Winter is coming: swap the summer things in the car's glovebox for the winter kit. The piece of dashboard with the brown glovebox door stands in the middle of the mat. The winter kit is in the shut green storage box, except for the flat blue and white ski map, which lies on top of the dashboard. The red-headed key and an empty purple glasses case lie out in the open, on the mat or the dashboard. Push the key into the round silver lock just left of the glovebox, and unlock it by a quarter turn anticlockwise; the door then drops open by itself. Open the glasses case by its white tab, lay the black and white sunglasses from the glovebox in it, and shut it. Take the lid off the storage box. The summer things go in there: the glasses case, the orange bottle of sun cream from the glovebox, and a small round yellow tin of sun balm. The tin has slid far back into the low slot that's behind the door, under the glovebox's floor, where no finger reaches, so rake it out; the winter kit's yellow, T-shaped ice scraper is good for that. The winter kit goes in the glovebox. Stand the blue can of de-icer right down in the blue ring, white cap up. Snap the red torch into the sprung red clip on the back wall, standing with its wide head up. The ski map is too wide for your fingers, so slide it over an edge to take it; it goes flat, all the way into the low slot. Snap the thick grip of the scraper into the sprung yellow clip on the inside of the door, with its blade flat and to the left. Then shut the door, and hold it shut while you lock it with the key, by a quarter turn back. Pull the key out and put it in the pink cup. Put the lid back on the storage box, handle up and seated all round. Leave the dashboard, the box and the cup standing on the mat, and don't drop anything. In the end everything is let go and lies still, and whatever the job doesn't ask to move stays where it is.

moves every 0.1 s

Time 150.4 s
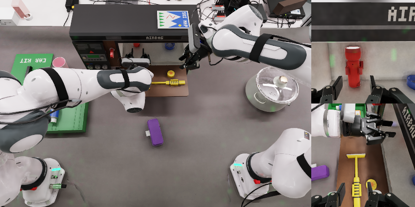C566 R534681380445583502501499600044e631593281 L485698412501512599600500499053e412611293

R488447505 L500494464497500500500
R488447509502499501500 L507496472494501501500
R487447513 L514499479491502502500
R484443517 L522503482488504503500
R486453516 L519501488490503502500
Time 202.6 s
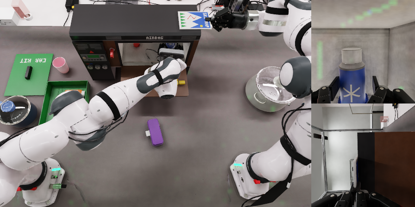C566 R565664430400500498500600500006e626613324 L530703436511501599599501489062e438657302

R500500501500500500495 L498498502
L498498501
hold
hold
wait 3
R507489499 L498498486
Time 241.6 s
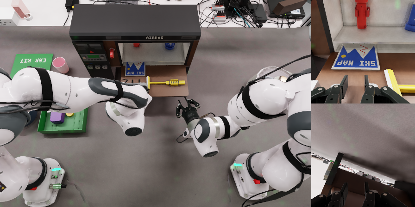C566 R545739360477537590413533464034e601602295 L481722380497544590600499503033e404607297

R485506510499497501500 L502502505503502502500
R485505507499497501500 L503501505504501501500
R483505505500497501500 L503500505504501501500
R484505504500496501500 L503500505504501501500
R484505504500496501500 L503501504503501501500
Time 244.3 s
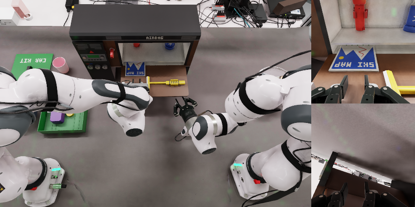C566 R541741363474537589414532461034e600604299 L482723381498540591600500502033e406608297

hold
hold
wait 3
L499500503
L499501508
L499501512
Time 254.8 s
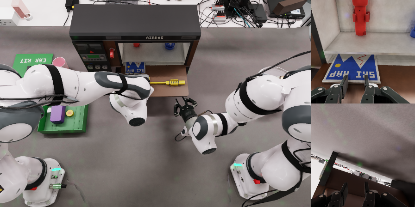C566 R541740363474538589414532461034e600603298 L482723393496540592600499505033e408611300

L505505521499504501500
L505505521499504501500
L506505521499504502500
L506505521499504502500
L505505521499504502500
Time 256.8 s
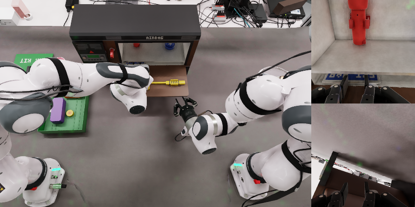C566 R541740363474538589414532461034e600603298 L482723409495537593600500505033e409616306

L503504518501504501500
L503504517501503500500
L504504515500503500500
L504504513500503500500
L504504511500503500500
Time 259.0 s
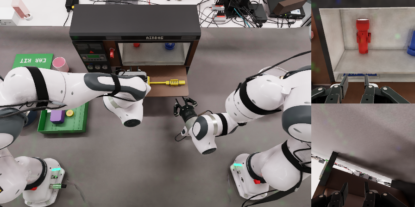C566 R541740363474538589414532461034e600603298 L479709392497532595600501503033e403605294

L456457470514502503500
L457460472515503503500
L460460474516504503500
L463461476515504503500
L474465481512505502500
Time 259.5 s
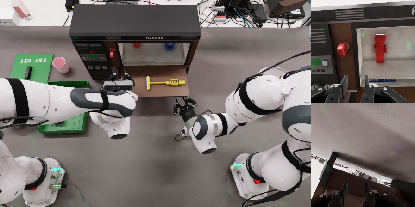C566 R541741363474538589414532461034e600603298 L463701383494517598600504506033e396599284

L479467483511505502500
L482468486510505502500
L484469487510505502500
L487471488509505501500
L490473489508505501500
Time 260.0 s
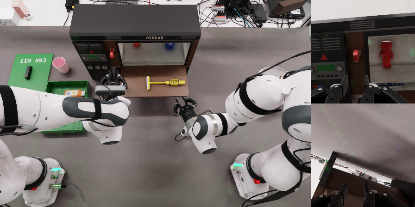C566 R541741363474538589414532461034e600603298 L455696378494509599600507506033e391596280

L492474490508505501500
L494474491507505501500
L494475491507505500500
L495475491507505500500
L495476492507505500500
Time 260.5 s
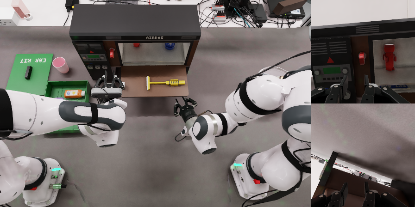C566 R541741363474538589414532461034e600603298 L452694376494505600600507506033e390595278

L498477493506505500500
L500479495505505500500
L502479496504504500500
L503480496504504500500
L503480496504504500500
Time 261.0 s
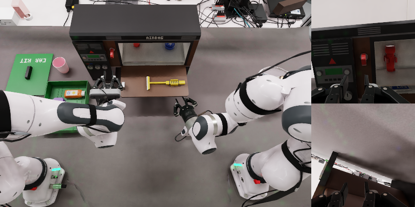C566 R541741363474538589414532461034e600603298 L450693376494504600600507505033e389595277

L503480496504504500500
L502483497504504500500
L500488498502503501500
L498494499
L498499501
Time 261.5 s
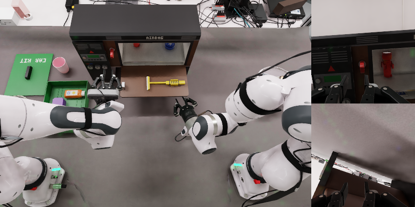C566 R541741363474538589414532461034e600603298 L451688374498500600600507502033e386594274

L500502502
L501504503
L502504503
L503504502
L503503502
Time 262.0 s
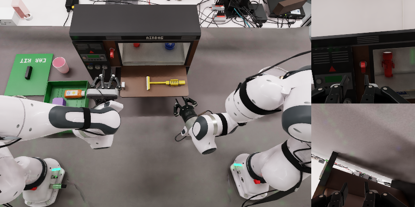C566 R541741363474538589414532461034e600603298 L450688374498500600600507502033e385594274

L503502502
L503501502
L503501502
L502501502
L502501502
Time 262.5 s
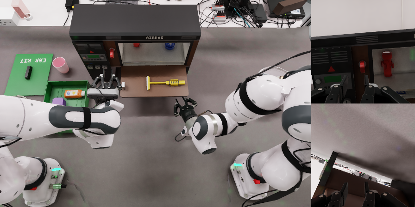C566 R541741363474538589414532461034e600603298 L451688374499500600600508501033e385594274

L501502501
L501503501
L500503501
L500503501
L500503501
L500502500
L500501500
L500500500
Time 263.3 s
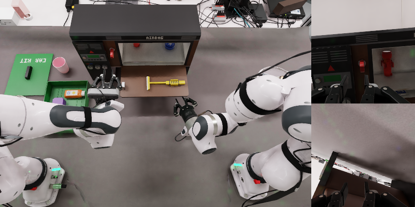C566 R541740363474538589414532461034e600603298 L451689375499501600600508501033e386594274

hold
hold
R500492504500500500466
R500483508500500500466
R500476508500500500468
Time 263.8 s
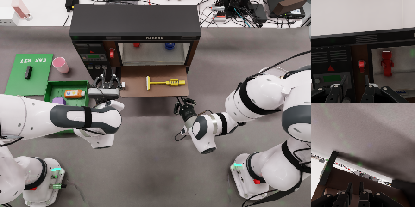C566 R541740364474537589414532461009e601603298 L451689375499501600600508501033e386594275

R501469507499500500484
R503466503
R505464500
R507454501
R508445502
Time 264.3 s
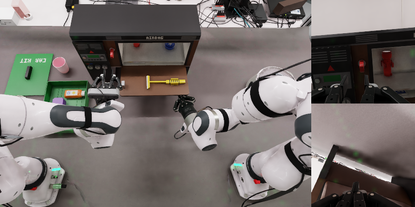C566 R539733365474539588414531460001e606599292 L451689375499501600600508501033e386594275

R508437505
R509432509
R510443508
R511445512
R512449514
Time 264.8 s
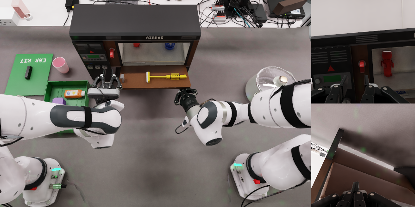C566 R539715368473539588414531460001e615594279 L451688375498501600600508502033e386594275

R512458512
R510456518
R508453523
R507459521
R507457527
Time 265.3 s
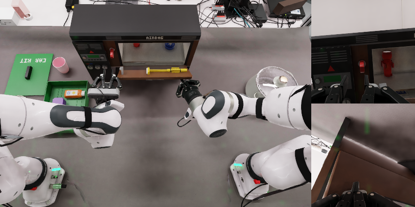C566 R539704374473539588414532460001e621592273 L451688375498501600600508502033e386594275

R506457531
R506463526
R506464531
R506465535
R506470530
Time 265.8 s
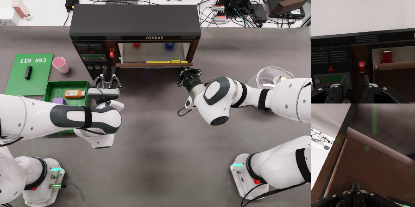C566 R540694384474538589414532461001e623592273 L451688375498501600600508502033e386594275

R505472533
R503475535
R501480535 L502503514500500499500
R499485535 L505505529
R498492527 L506506531
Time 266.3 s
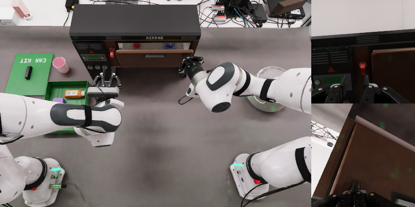C566 R541687394475537590413531463001e623592275 L451688376498500600600507502033e386594275

R497496522 L509508540500500499500
R497498517 L510510542
R497499513 L510510539
R498499513 L510510536
R498499513 L509508532
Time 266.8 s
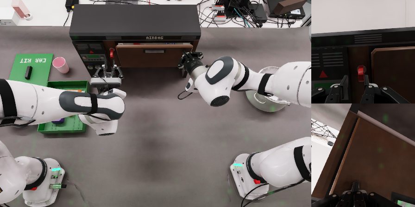C566 R541686400476537590412531463001e622593279 L452689389496499600600506504033e390596282

R498499511 L509507524
R498499512 L508505522499503499500
R498499512 L507505520499503500500
R498499512 L506504519498503500500
R498499511 L505503518
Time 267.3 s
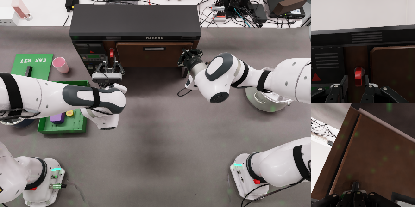C566 R541685403476537590412531463001e621593281 L452690395496499600600505504033e392597285

R498499510 L504502517
R499499510 L503501516
R499498512 L503501516
R500498512 L504502513
R500498512 L504502511
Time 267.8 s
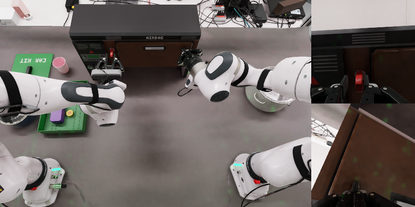C566 R540685404475538589413531462001e621593281 L452689398496499600600504504033e391598286

R500498512 L505503509
R500498512 L505504508
R500498512 L506504507
R500498512 L505504507
R500498512 L504503507
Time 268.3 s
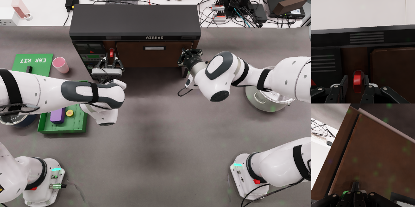C566 R540685404475538589413531462001e621593281 L452689399498500600600505502033e391598286

R500498512 L502502505
R500498512 L502501502
R500498512
R500498512 L502499499
R500498512 L501499498
R500498512 L501499498
R500498512 L501499498
R500498512 L501499498
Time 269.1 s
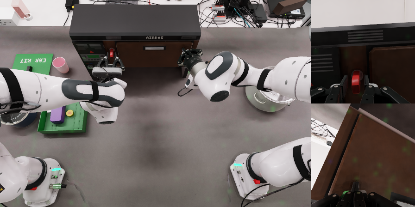C566 R540685404475538589413531462001e621593281 L453690401498501600600505502033e391598287

R500498512 L501499498
R500498512
R500498512
R500498512
R500498512
R500498512
R500498512
R500498512
R500498512
R500498512
R500498512
R500498512 L499499500501499500466
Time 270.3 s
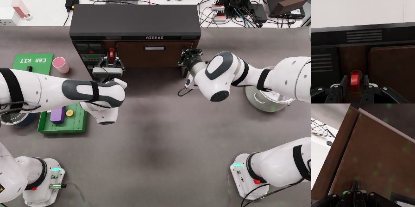C566 R540685404475538589413531462001e621593281 L453690400499501600600506501032e392598287

R500498512 L499499500501499500466
R500498512 L499499500501499500468
R500498512 L499500499500499500484
R500498512 L499500499500500500487
R500498512 L499500499500500500487
R500498512 L499500499500500500487
R500498512
R500498512
R500498512
R500498512
R500498512
R500498512
R500498512 L499500501500500506490
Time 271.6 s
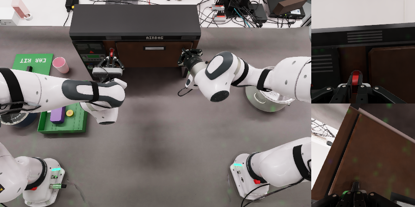C566 R540685404475538589413531462001e621593281 L453690400498500600600506502012e392598287

R500498512 L499500504500500512490
R500498512 L499500504499500530490
R500498512 L499500504499500546490
R500498512 L499500504499500559490
R500498512 L499500504499500566490
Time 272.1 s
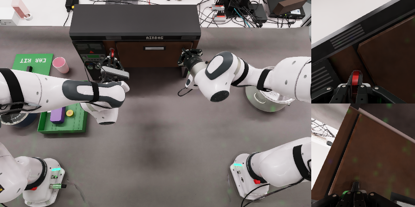C566 R540685404475538589413531462001e621593281 L453690400498500600584554501012e392598287

R500498512 L499499504499500567490
R500498512 L499499505499500566490
R500498512 L499499505499500561490
R500498512 L499498505499500557490
R500498512 L499498505499500545490
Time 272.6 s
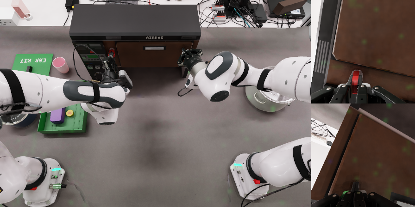C566 R540685404475538589413531462001e621593281 L453690400498500600517599500012e392598287

R500498512 L499498505499500535490
R500498512 L499498505500500524490
R500498512 L499498505500500518490
R500498512 L499497505500500511490
R500498512 L499498505500500506490
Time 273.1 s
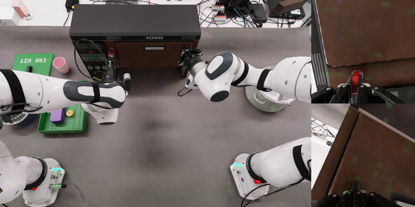C566 R540685404475538589413531462001e621593281 L453690400498500600489599500012e392598287

R500498512 L499498505500500504490
R500498512 L499498505
R500498512 L499498505
R500498512 L499498505
R500498512 L499498505
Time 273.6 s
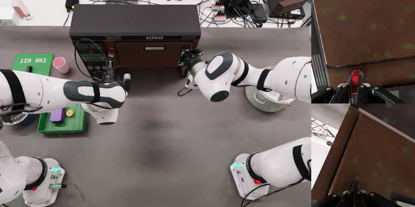C566 R540685404475538589413531462001e621593281 L453690400498500600486599500012e392598287

R500498512 L499498505
R500498512 L499498505
R502499500500499500540 L499497497500500494490
R504501488500499500540 L498497490500500488490
R506502477500499500540 L498496478500500488490
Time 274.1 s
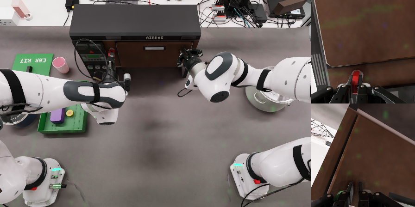C566 R540686402474539589413531461021e621593281 L453690400498500600489599500012e392598286

R510501468501499500540 L498496466500500490490
R512498459501500500533 L498496456500500493490
R513494453502500501520 L497495450500501495490
R514492450502501502508 L488499451495497494490
R516491450502501503500 L477502455490493493490
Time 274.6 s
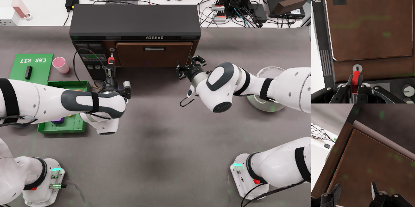C566 R541690391473540588415533459060e623592275 L453691388496503600494600497012e390596281

R515491462502502503500 L466504463485489491490
R513490475502502503500 L460506470482487491490
R511491485502502503500 L454507476480486491490
R508492491502502503500 L450507479480486491490
R506493492501502502500 L460505485485490492490
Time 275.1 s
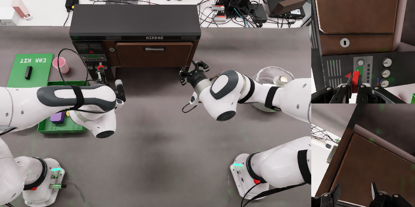C566 R543689385474539588414533460060e626592268 L439694380479525594504597475012e380593274

R505493492501502502500 L458505487486490492490
R504493493 L456507487486489492490
R504494494 L460507487487490493490
R503496497 L457506489487490492490
R502498499 L454505489487489491490
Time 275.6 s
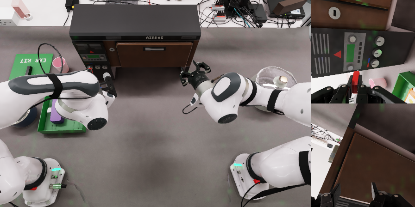C566 R544687383474538589413532462060e627592265 L425697378469542585515591461012e371591269

L455505489487489492490
R499502502 L453504490488489491490
R499502502 L452503491488489491490
R499502502 L452503491488489491490
R499502502 L451503492488488490490
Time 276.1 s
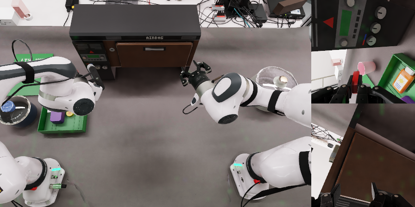C566 R545687383474537589413532462060e627592264 L407699378461558572528582450012e363591264

R499502502 L451502493489488490490
R499502502 L451502494489488490490
R499502502 L465501493493492492490
R499502502 L466501494493492491490
R499502502 L465502494493490491490
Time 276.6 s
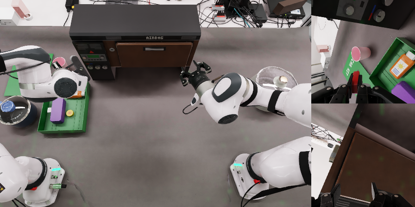C566 R545687383474537589413532462060e627592264 L392700378457568559540573445012e357592260

R499502502 L458502496491489490490
R499502502 L467500497494491492490
R499502502 L468500502494491491490
R498502501 L468501507494490490490
R498502501 L464503512493489489490
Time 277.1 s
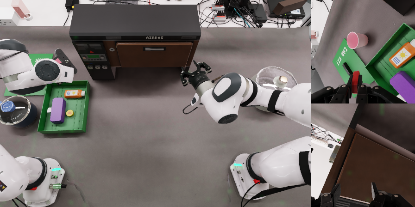C566 R545687383475538589413532462060e627592264 L378702379457578546553563443012e353593259

R498501501 L472502511495491491490
R498500501 L474506518495491492490
R498499501 L476511523494490491490
L474515530493488491490
L478515529495490493490
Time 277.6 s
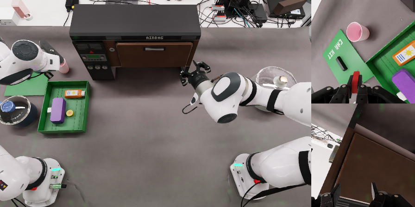C566 R544687383475538589413532462060e627592265 L365704384464587533568549445012e352593262

L478517534495490494490
L480519537494489492490
L478521541493488491490
L482516536495491494490
L485517540496490493490
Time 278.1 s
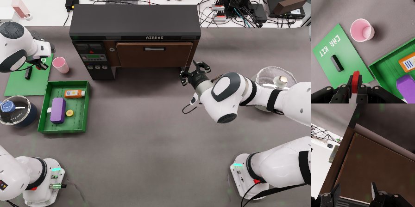C566 R544687383475538589413532462060e627592265 L356709394471593522579536450012e360592276

L490519543495489491490
L492519544495489490490
L495520550495489489490
L499522552495489489490
L502522549495490490490
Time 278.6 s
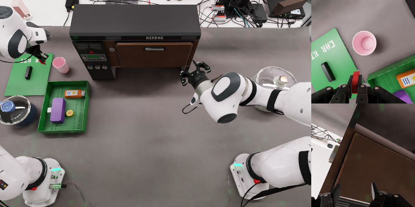C566 R544687383475538589413532462060e627592265 L355713406486598514588519457012e369595290

L505521542495491491490
L510518534496493492490
L513515527496494493490
L512512521497495493490
L511510517497495494490
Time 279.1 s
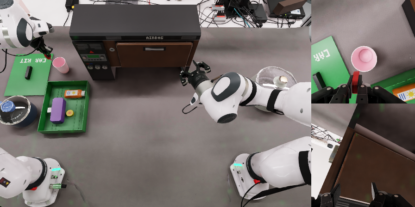C566 R544687383475538589413532462060e627592265 L358718418495599509592508463012e376602304

L509509514498496494490
L508509512498496495490
L508509511498496495490
L508510511497496495490
L508510511497496495490
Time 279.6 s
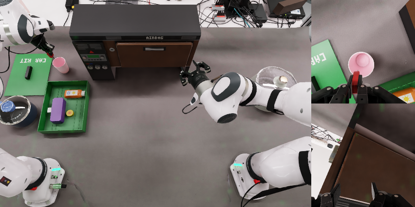C566 R544687383475538589413532462060e627592265 L360719421500600508593503465012e377604307

L506510509498497496490
L504509507498497497490
L504508505498498498490
L504507504498498498490
L504507504498498498490
